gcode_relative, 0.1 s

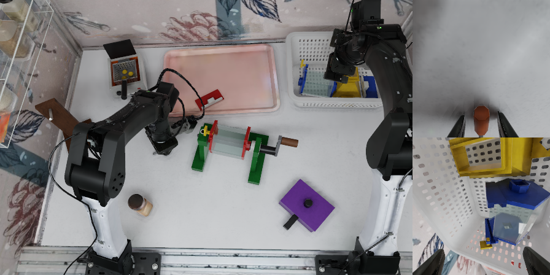R 559 -285 143, 44 14 -89, -89 21 -41, 90. L 345 222 14, -10 10 -99, -85 -52 3, 35. Camera -11 7 905, 40 8 -91, 2 -100 -8

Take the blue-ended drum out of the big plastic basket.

T1 G91 G1 X-1.9 Y3.6 Z-9.0 A-0.1 B2.5 C-0.1 S91.0
T2 G91 G1 X0.0 Y0.0 Z0.0 A0.0 B0.0 C0.0 S36.2
